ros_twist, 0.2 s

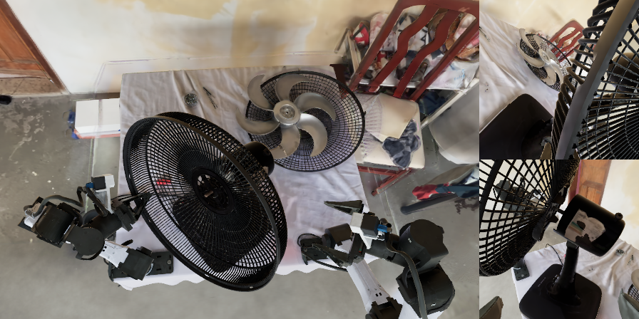R 1 -174 421, 45 88 -15, 89 -45 2, 92. L 136 239 294, 62 -76 -20, -41 -53 74, 10. Camera -131 53 1143, 38 -7 -92, -9 -99 4

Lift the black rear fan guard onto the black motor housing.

right_twist: {linear: {x: 0.000, y: 0.000, z: 0.000}, angular: {x: 0.00, y: 0.00, z: 0.00}}
right_gripper: {position: 0.092}
left_twist: {linear: {x: -0.010, y: -0.022, z: -0.023}, angular: {x: -0.07, y: 0.08, z: 0.07}}
left_gripper: {position: 0.000}
